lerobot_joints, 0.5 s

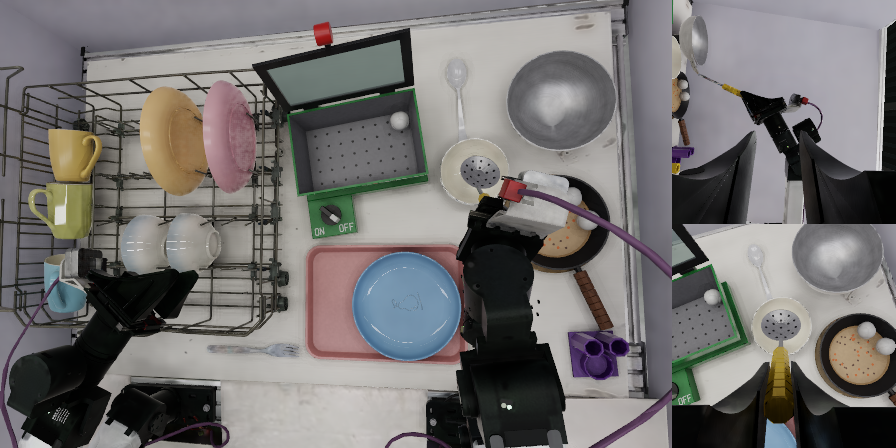R joints 8 68 67 -31 15 15, 354 -294 279, 84 -15 -52, -23 -97 -9, 16. L joints -22 46 33 15 15 -98, 269 112 339, 80 -60 2, 7 12 99, 33. Camera 288 -206 876, 8 19 -98, 0 -98 -19
{"right_j1.pos": 7.6, "right_j2.pos": 67.9, "right_j3.pos": 66.8, "right_j4.pos": -31.1, "right_j5.pos": 15.3, "right_j6.pos": 15.0, "right_grip.pos": 18, "left_j1.pos": -22.0, "left_j2.pos": 46.4, "left_j3.pos": 33.1, "left_j4.pos": 14.6, "left_j5.pos": 15.1, "left_j6.pos": -98.4, "left_grip.pos": 37}

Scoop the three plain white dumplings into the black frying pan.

{"right_j1.pos": 17.9, "right_j2.pos": 70.4, "right_j3.pos": 61.3, "right_j4.pos": -11.1, "right_j5.pos": 12.9, "right_j6.pos": 10.8, "right_grip.pos": 0, "left_j1.pos": -22.0, "left_j2.pos": 46.4, "left_j3.pos": 33.1, "left_j4.pos": 14.6, "left_j5.pos": 15.1, "left_j6.pos": -98.4, "left_grip.pos": 37}
